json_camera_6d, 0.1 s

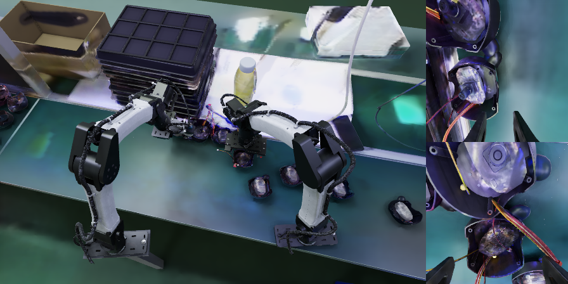R 118 38 963, 4 49 87, 98 13 -12, 94. L -164 -39 1005, 14 31 94, -21 94 -27, 30. Camera 925, -1 -50 -86
{"right": {"position": [0.118, 0.038, 0.963], "rotation": [0.169, -0.860, 0.481, 0.985, 0.127, -0.119], "gripper": 0.094}, "left": {"position": [-0.164, -0.039, 1.005], "rotation": [0.968, 0.159, -0.194, -0.209, 0.939, -0.274], "gripper": 0.030}}

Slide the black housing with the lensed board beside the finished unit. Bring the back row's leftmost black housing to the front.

{"right": {"position": [0.112, 0.058, 0.948], "rotation": [0.167, -0.873, 0.458, 0.986, 0.137, -0.099], "gripper": 0.094}, "left": {"position": [-0.162, -0.038, 1.017], "rotation": [0.969, 0.151, -0.195, -0.200, 0.944, -0.261], "gripper": 0.029}}
